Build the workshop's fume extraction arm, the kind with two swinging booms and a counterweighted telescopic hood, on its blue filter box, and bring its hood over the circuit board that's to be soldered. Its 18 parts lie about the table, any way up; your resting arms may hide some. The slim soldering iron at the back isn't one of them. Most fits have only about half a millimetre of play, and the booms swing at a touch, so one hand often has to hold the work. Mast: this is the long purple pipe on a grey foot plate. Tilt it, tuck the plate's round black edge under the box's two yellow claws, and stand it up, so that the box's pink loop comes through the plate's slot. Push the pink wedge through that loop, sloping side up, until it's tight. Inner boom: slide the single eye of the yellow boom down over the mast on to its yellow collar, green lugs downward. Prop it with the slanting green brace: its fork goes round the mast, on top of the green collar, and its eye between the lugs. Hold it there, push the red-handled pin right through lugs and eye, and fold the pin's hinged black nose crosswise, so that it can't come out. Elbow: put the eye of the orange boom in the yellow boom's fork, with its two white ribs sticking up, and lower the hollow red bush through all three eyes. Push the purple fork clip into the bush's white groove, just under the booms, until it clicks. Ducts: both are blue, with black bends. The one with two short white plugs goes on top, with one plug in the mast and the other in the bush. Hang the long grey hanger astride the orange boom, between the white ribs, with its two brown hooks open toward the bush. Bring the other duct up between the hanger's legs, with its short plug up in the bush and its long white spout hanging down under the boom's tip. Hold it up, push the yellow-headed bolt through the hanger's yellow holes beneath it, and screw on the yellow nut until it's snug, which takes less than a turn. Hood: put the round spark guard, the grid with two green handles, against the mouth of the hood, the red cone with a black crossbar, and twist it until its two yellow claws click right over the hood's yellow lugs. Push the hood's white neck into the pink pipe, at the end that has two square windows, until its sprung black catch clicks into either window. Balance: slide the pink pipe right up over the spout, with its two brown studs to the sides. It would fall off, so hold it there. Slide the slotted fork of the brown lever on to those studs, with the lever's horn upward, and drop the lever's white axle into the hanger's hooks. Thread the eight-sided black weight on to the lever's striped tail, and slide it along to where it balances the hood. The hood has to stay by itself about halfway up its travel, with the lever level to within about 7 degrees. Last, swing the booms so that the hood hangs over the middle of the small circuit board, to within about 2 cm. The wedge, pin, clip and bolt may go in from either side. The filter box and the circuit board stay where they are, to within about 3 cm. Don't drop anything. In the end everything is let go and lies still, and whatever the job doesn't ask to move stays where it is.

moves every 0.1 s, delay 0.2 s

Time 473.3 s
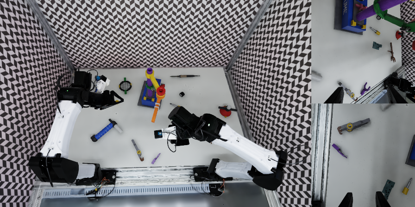C561 R516678305459590514488479597032 L456670344565570530575434492060

R496540482499485485500 L466507495503495518500
R494540481500484486500 L464507495503495519500
R494535484500486488500 L469506496502496516500
R492539484500485487500 L466507496503495518500
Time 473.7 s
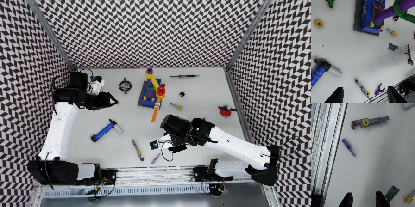C561 R513687298468594507468482593032 L446672344549580535586450494060

R490540484502484486500 L464507496503495520500
R492536486501486487500 L469507496502495516500
R492539487502485486500 L465509495502495518500
R491541488502484486500 L462512495501494519500
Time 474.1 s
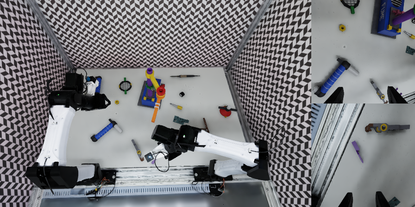C561 R509695292476597504451485586032 L437672343533585541594466496060

R493536489502485487500 L468514495500495517500
R492539490502485486500 L466514498501495518500
R492536494502485487500 L467513500501496517500
R491536494502485488500 L467513501501495517500
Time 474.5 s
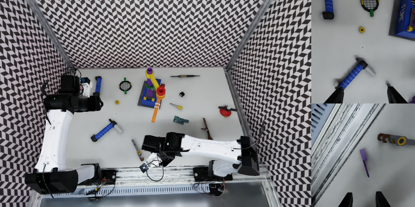C561 R504704287485599503437489577032 L428673342516588545598482500060

R491532497502487489500 L476510501501497512500
R493525500502489491500 L485509500500498508500
R495521502502491492500 L491508500499499504500
R498519502501492492500 L494508499499499502500
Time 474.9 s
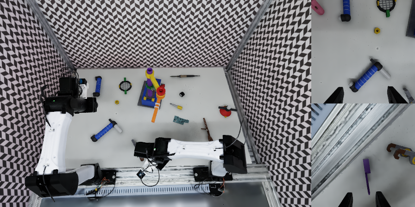C561 R500713285494600503427494568032 L421674342503588547600496502060

R501518501501493492500 L495508499
R502517500500494492500 L495509499
R502517499500494492500 L497507499
R503517499500494492500 L499504499
